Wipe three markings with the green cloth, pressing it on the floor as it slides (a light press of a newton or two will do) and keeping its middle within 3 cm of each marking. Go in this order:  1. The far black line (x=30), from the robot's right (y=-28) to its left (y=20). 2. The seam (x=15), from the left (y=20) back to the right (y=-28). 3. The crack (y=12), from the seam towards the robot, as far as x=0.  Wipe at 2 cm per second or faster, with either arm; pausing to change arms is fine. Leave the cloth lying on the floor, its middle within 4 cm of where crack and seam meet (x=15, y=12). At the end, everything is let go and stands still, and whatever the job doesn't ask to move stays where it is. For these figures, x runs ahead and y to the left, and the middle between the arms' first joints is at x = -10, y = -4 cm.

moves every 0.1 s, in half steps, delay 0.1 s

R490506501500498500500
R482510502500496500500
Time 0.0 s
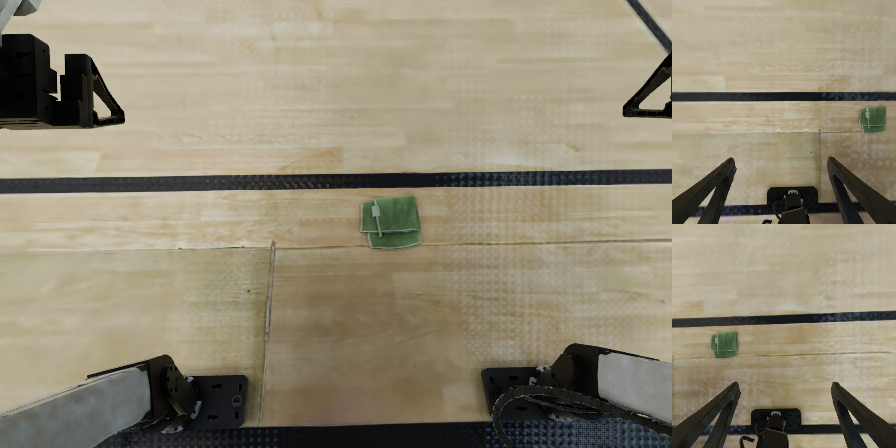C563 R591561316500589546600501498093 L428562316502588547600498500093

R456526505498488500493
R434536506498484500493
R408552507498478498489
R396560510500476498492
R391568515502474498489
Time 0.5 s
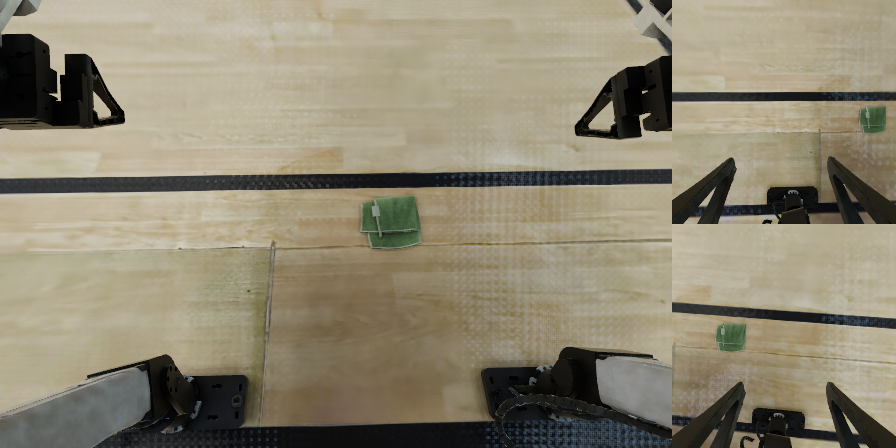C563 R576571317493591540599501515080 L428562316502588547600498500093

R394570521502476500492
R394572525504476500488
R394576527504476500492
R395588529502474500489
R397594530500474500492
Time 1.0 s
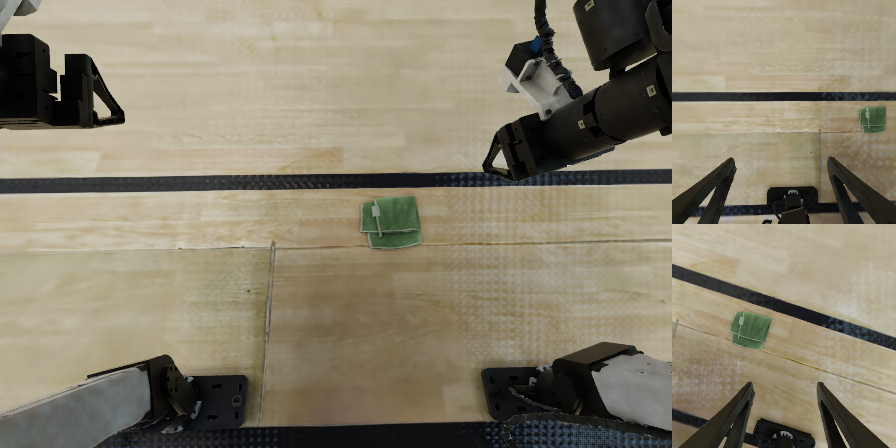C563 R553588319486593535593500537062 L428562316502588547600498500093

R399598530502474502488
R401598530502472502492
R404602526502472502494
R406606525502470504500
R420598522502470504500
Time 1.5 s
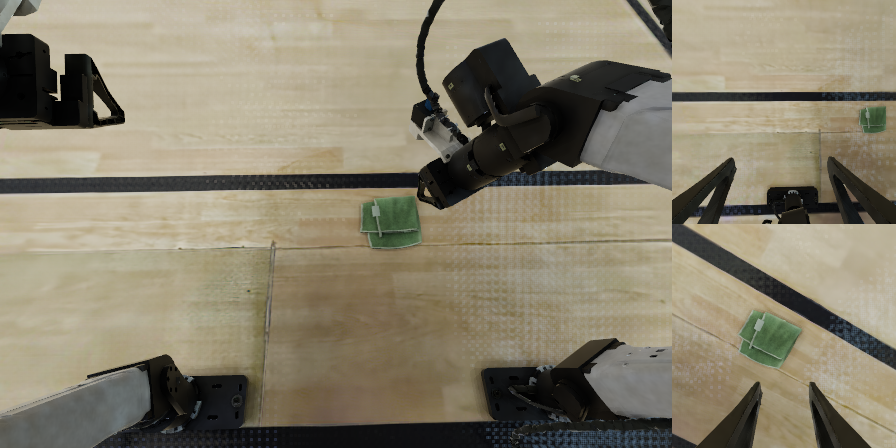C563 R535611322482594528585500553048 L428562316502588547600498500093

R430588518502472504500
R447558514505476505500
R459538509505480505500
R474520503503486506500
R482510500500490504500
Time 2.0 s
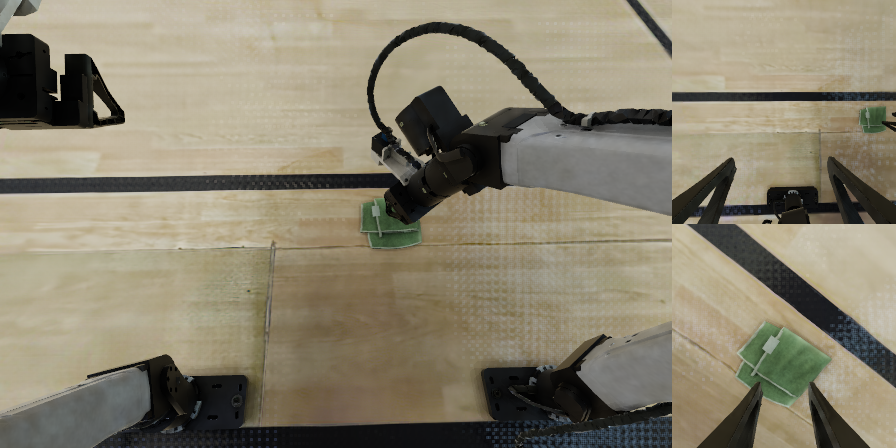C563 R527623325478594527578500563048 L428562316502588547600498500093

R487510493498492502500
R491510491496494500500
R493510489496494500500
R495512489496494500500
R495508489496496500500
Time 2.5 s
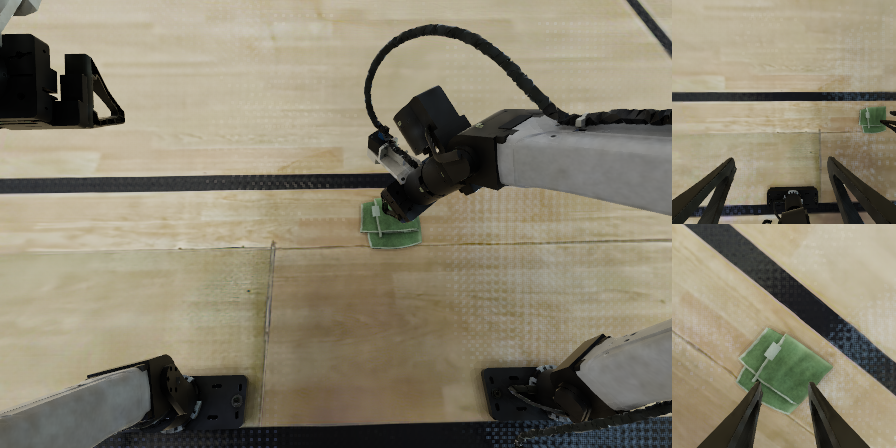C563 R525623325477593527577500564048 L428562316502588547600498500093

R497508492
R498504496
hold
hold
hold
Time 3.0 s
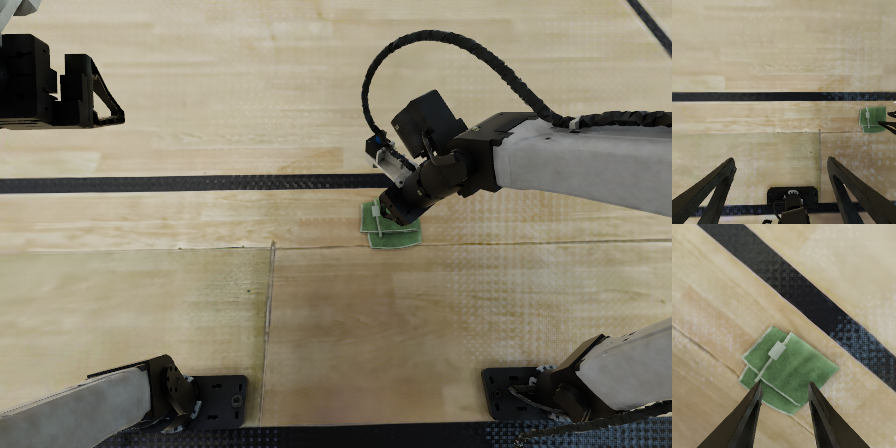C563 R525624324476594526576501565048 L428562316502588547600498500093

hold
R500510500
R500520502
R498542502
R497556504
R495552509
R493540511
R494530515506500503500
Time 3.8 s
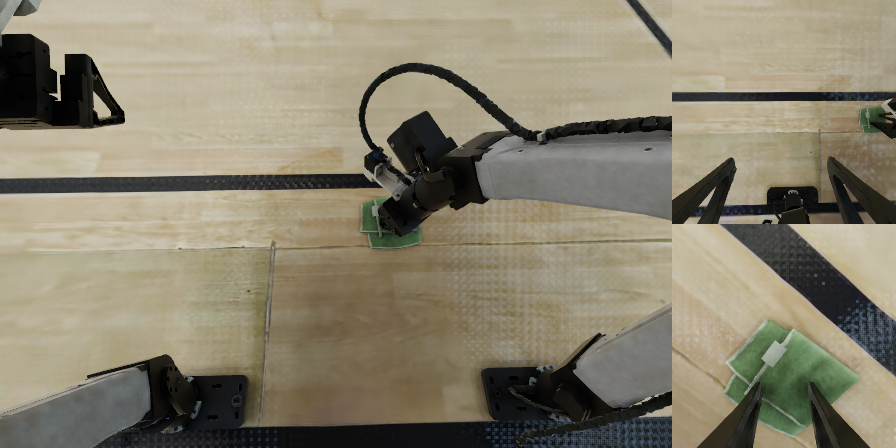C563 R525633324477594525576502565048 L428562316502588547600498500093

R501542508
R523542509500498500500
R548544510498496498500
R585542518496492497500
R620542526495492495500
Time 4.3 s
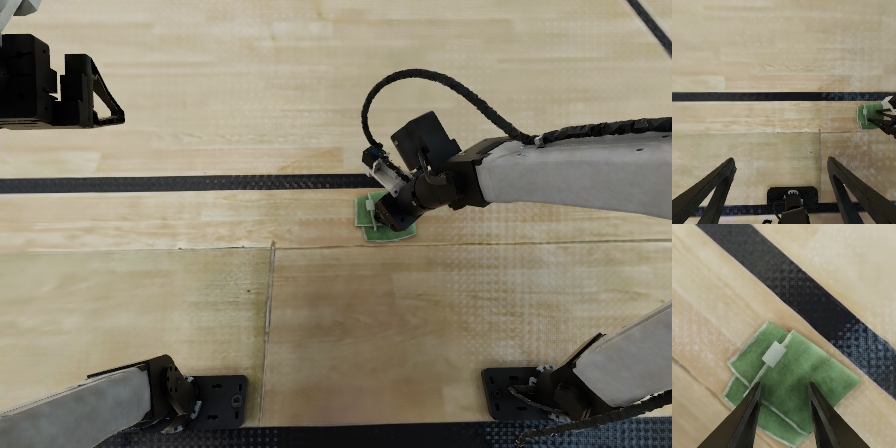C563 R524633329467590530573504569048 L428562316502588547600498500093

R646542529497492494500
R656544522495488495500
R652544512496484497500
R648544507496482500500
R638544506499482506500
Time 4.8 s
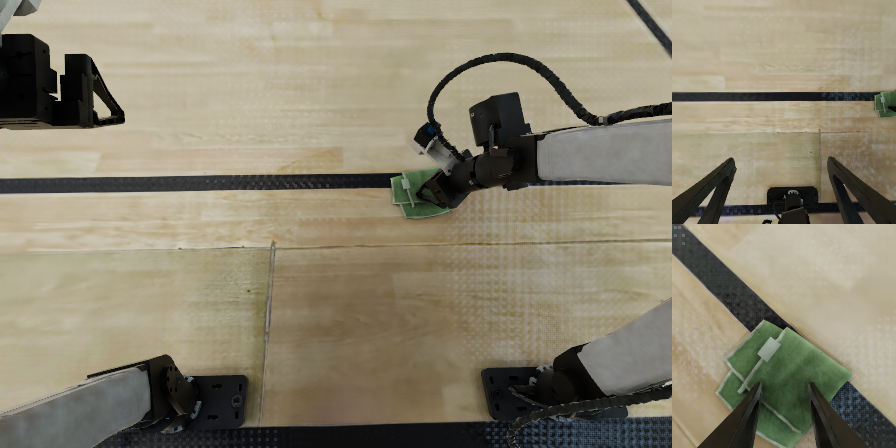C563 R550633342460584537569502572048 L428562316502588547600498500093

R636544506499482508500
R626544507499482508500
R619544502499484508500
R589546487493488505500
R564546476488492501500
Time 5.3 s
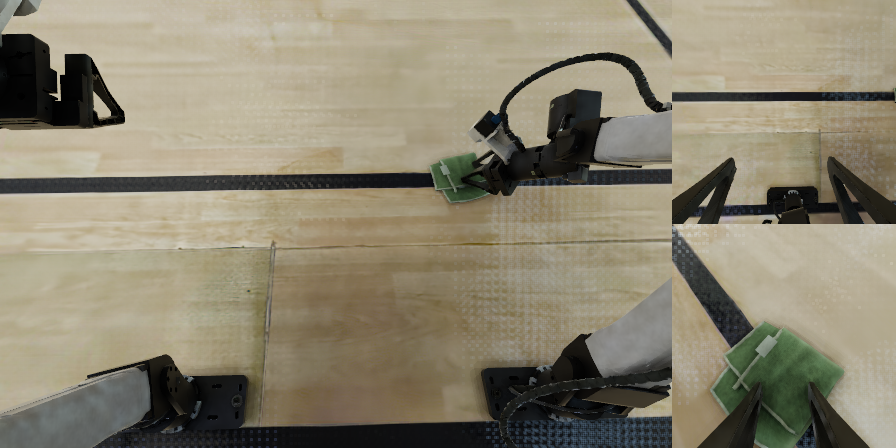C563 R572632351445572542562501579048 L428562316502588547600498500093

R539546469483496496500
R528546466481500492500
R528546468479504490500
R528546468479504490500
R528546468477506491500
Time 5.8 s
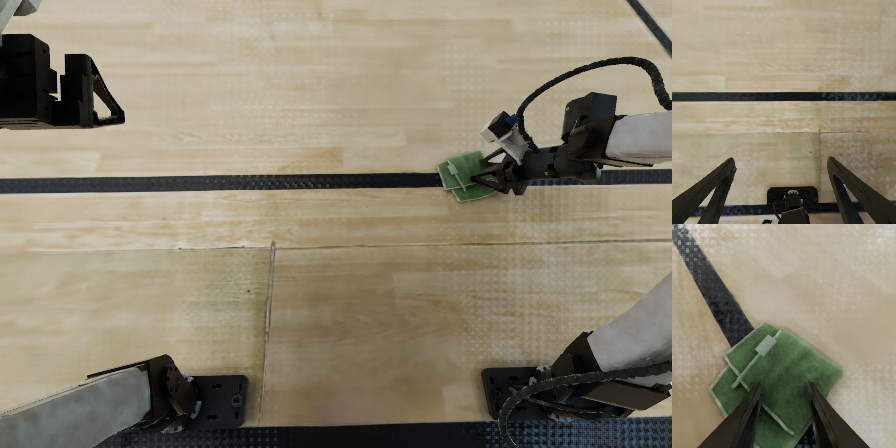C563 R574633351442570541558500582048 L428562316502588547600498500093

R526544469477506491500
R526546469476508489500
R526544469476508489500
R526544469476508489500
R526544469476508489500
R516544466476508487500
R504544465474508485500
R471540459472508481500
R440536455469508476500
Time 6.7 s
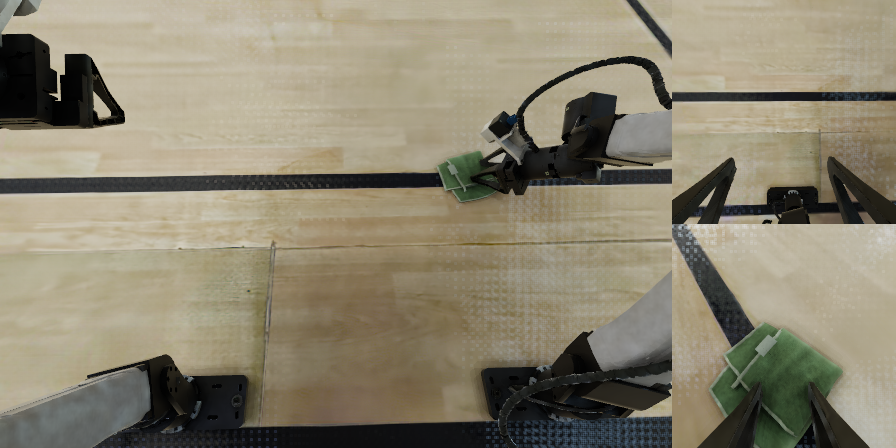C563 R573633351443571541558500581048 L428562316502588547600498500093

R408536451466508472500
R393538448465508474500
R398540456467514476500
R407540465469516476500
R408540471471518477500
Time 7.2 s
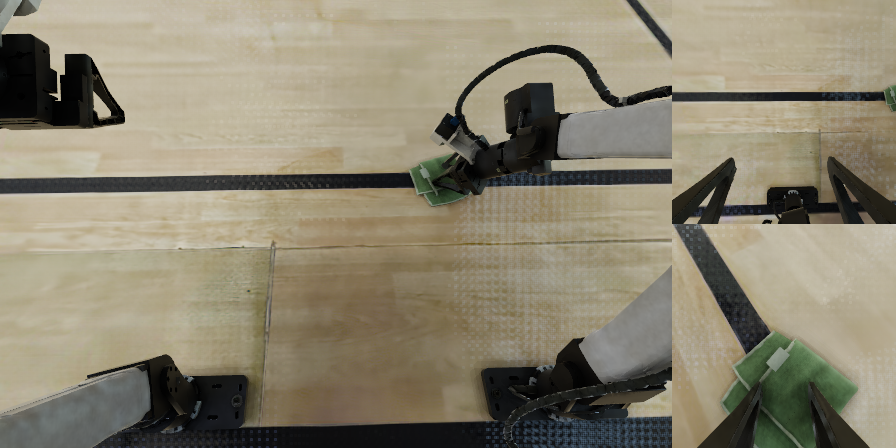C563 R548633348450580534555499584048 L428562316502588547600498500093

R406538475471518479500
R405538479474518483500
R407538481476518485500
R407538479478516486500
R405538479478516488500
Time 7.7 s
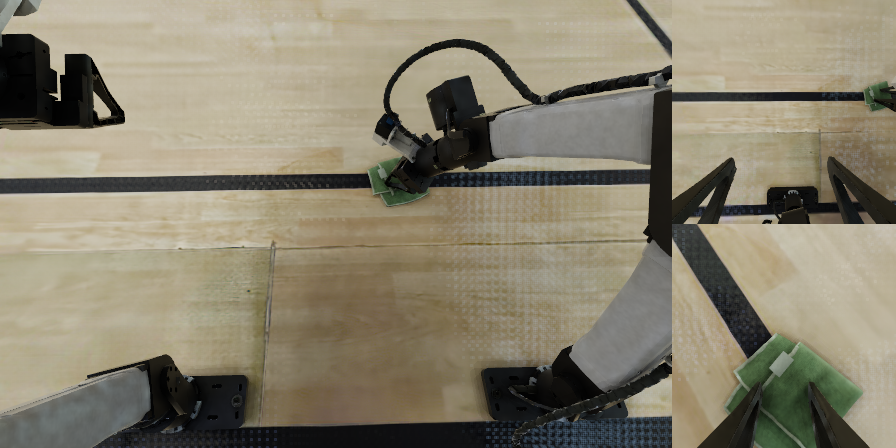C563 R524633348456584531556498583048 L428562316502588547600498500093

R405540479481514490500
R405540479483514490500
R407542479485514492500
R405542481487514493500
R405542481487512495500
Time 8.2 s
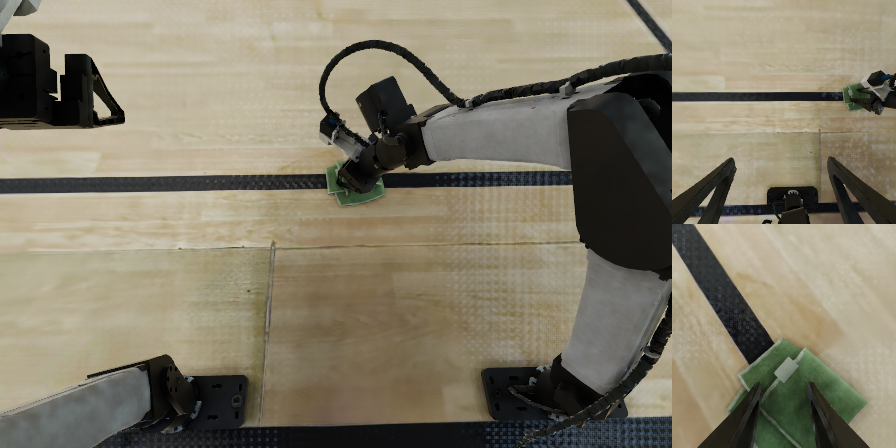C563 R499632348455583532557499582048 L428562316502588547600498500093

R405544483490512497500
R403546483492512497500
R403548481492512497500
R401548484494510499500
R402550486496510500500
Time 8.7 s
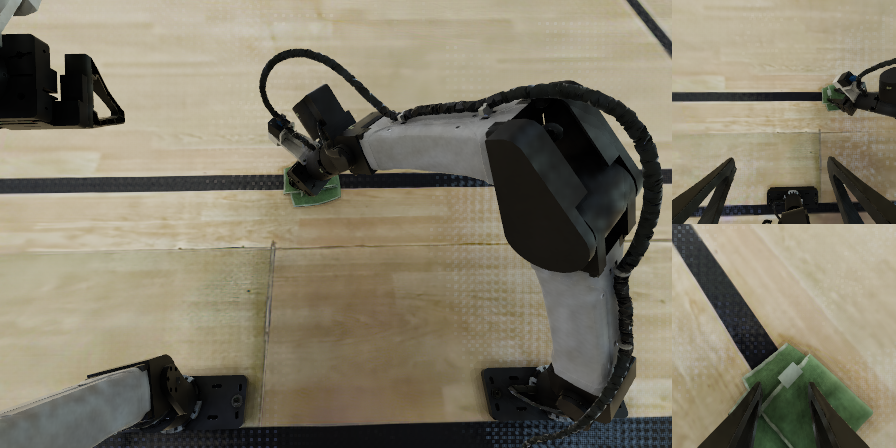C563 R474632348450579535557500582048 L428562316502588547600498500093

R404550487496510502500
R402552488498510502500
R408552489498510502500
R414554488498508502500
R442556483496508498500
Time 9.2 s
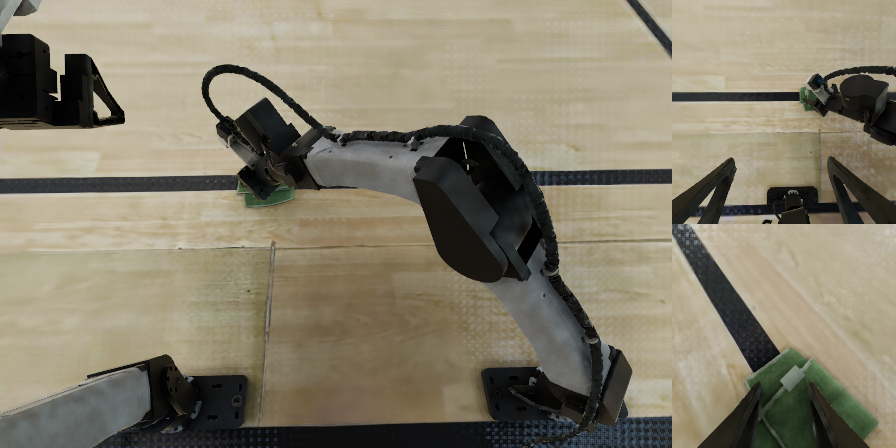C563 R450632348443572540558500582048 L428562316502588547600498500093

R465556476493508495500
R477558456491508491500
R475558441491508489500
R483556425488506487500
R496556420486504484500
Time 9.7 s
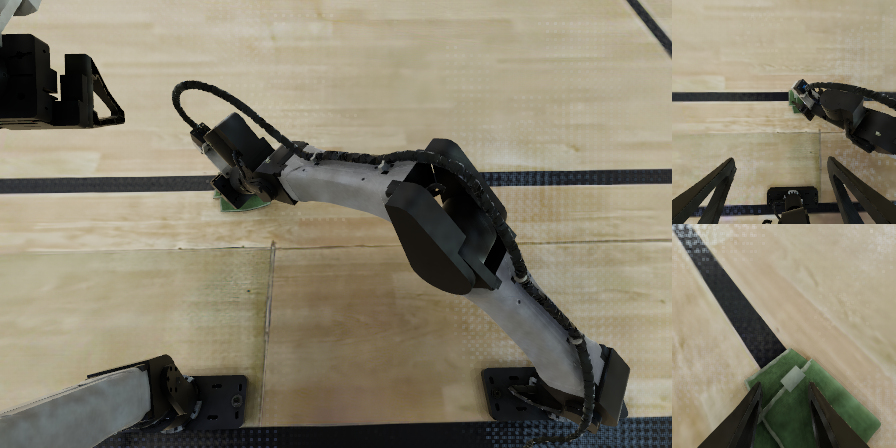C563 R441632343442569543559499580048 L428562316502588547600498500093

R516558401483504480500
R537556385481506474500
R546554362476504471500
R545554350476504469500
R549554357478504470500
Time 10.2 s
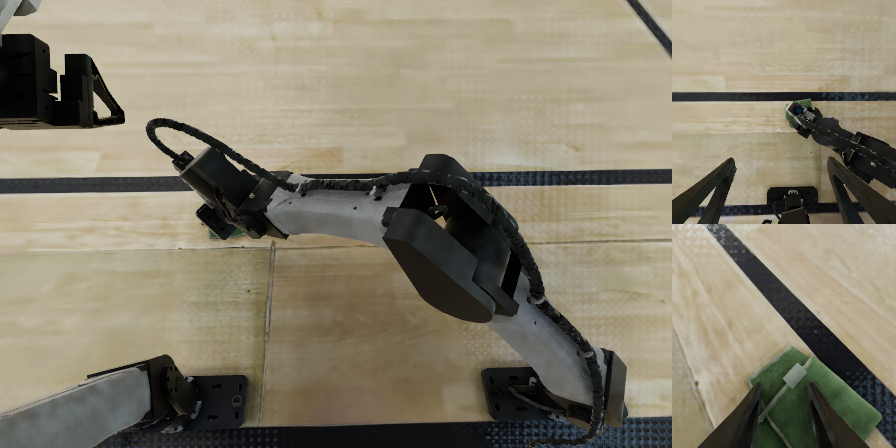C563 R439632324444572541559500581048 L428562316502588547600498500093

R553554367480506470500
R554552399483506472500
R551552423483506474500
R549552454485506476500
R549550470485506478500
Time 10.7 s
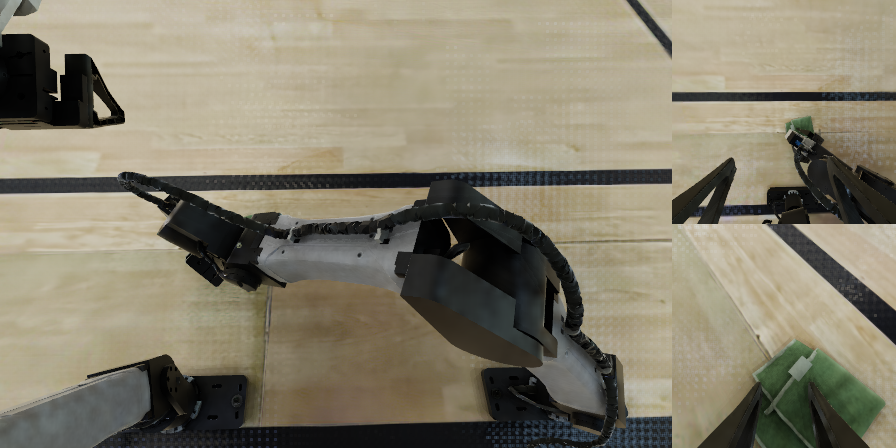C563 R441632308446575539559500581048 L428562316502588547600498500093

R547550474487506477500
R546550476487506477500
R546550476487506477500
R546548476487504477500
R544548477487504477500
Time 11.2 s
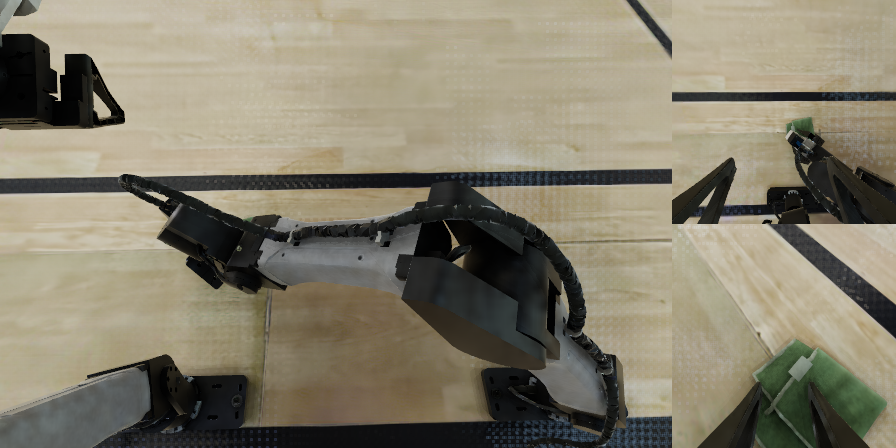C563 R441632307447575539560501580048 L428562316502588547600498500093

R544548479487502477500
R544548479489502477500
R544548479489502477500
R536540482489502477500
R530532484489502477500
R515510492489502479500
R502490500492502481500
